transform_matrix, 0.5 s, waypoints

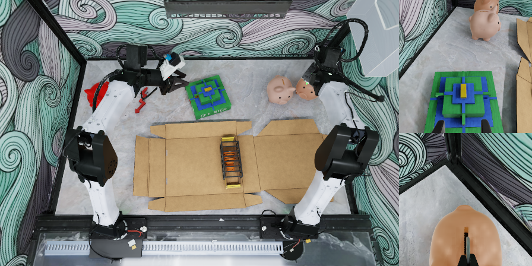R 556 -462 140, 55 -46 -70, -64 -76 -1, 2. L 503 68 199, 27 -84 -47, -95 -32 2, 29. Camera 39 10 893, 35 0 -94, 0 -100 0
right matrix: 0.534 -0.644 0.548 0.556 -0.456 -0.765 -0.455 -0.462 0.712 -0.007 -0.702 0.140; gripper: 0.002
left matrix: 0.165 -0.948 0.271 0.503 -0.437 -0.317 -0.842 0.068 0.884 0.020 -0.467 0.199; gripper: 0.029

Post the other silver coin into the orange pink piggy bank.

right matrix: 0.536 -0.636 0.555 0.560 -0.454 -0.772 -0.446 -0.461 0.712 -0.013 -0.702 0.140; gripper: 0.000
left matrix: 0.166 -0.950 0.264 0.502 -0.440 -0.311 -0.842 0.068 0.883 0.023 -0.469 0.199
